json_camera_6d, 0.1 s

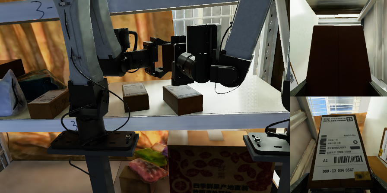R 95 -120 646, -18 -33 93, 6 94 35, 92. L 89 -137 701, 94 -17 28, -7 -94 -35, 79. Camera 296, -8 -93 -35
{"right": {"position": [0.095, -0.120, 0.646], "rotation": [0.982, -0.118, 0.148, 0.060, 0.936, 0.347], "gripper": 0.092}, "left": {"position": [0.089, -0.137, 0.701], "rotation": [-0.321, -0.310, 0.895, -0.065, -0.935, -0.348], "gripper": 0.079}}

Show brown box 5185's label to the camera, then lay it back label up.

{"right": {"position": [0.095, -0.122, 0.659], "rotation": [0.977, -0.128, 0.170, 0.064, 0.939, 0.337], "gripper": 0.092}, "left": {"position": [0.089, -0.137, 0.701], "rotation": [-0.321, -0.309, 0.895, -0.065, -0.936, -0.346], "gripper": 0.074}}
